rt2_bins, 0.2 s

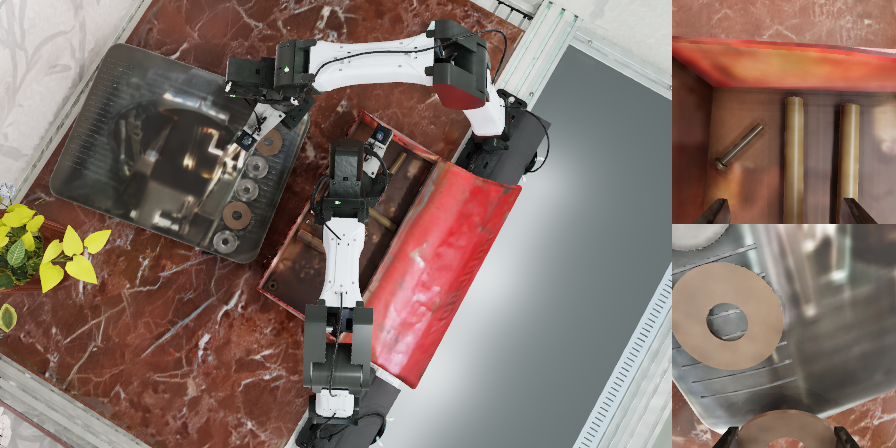R 378 -124 118, 21 3 -98, 97 -11 21, 51. L 180 -125 56, 2 -58 -82, -100 -3 0, 59. Camera 102 123 1292, 6 -10 -99, -86 -51 0

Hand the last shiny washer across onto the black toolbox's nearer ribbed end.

0 129 129 128 127 127 128 148 128 128 128 128 128 128 94
